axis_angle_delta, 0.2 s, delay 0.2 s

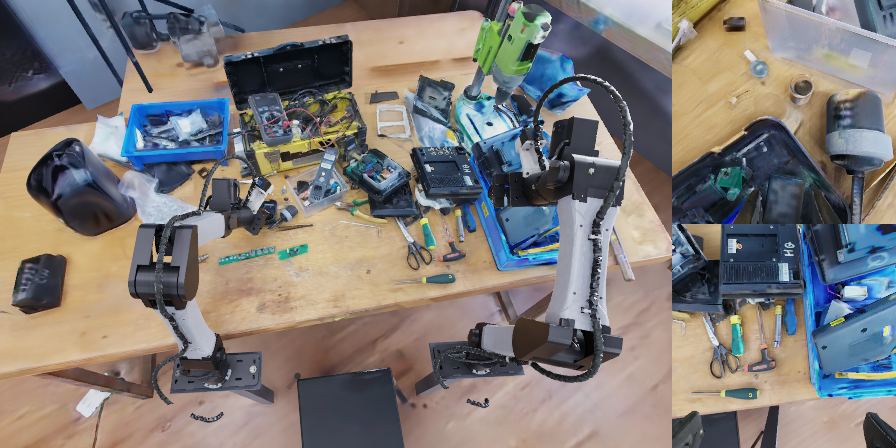R 274 -358 311, 47 1 -88, -1 -100 -1, 93. L 416 209 34, 50 -42 -76, -64 -77 0, 31. Camera -146 19 989, 48 -1 -88, -5 -100 -1

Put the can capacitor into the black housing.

right position: 0.0 0.0 0.0
left position: 1.1 -0.4 4.2; rotation: 0.28 0.38 -0.88 6.3; gripper: 2.5
